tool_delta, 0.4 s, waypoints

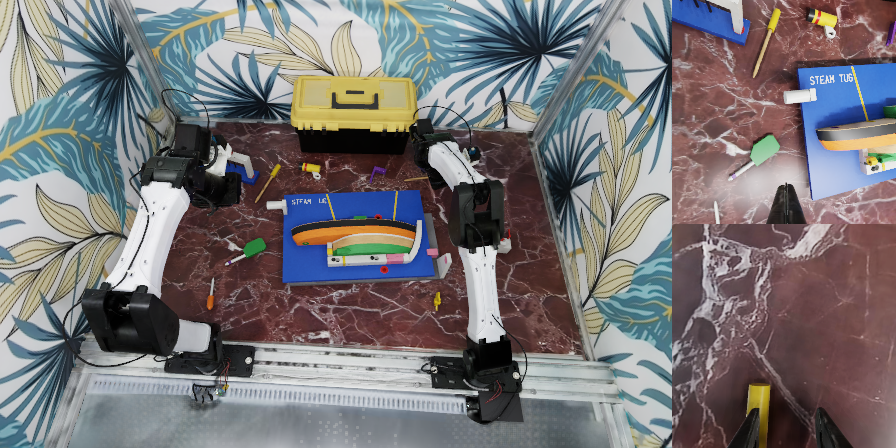R 331 954 702, 54 81 25, 22 15 -96, 35. L -221 754 504, 25 88 41, 97 -24 -7, 0. Camera 979, 1 87 50, 100 -1 0

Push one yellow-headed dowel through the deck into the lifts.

R501499446501499501501 L500500500500500500500
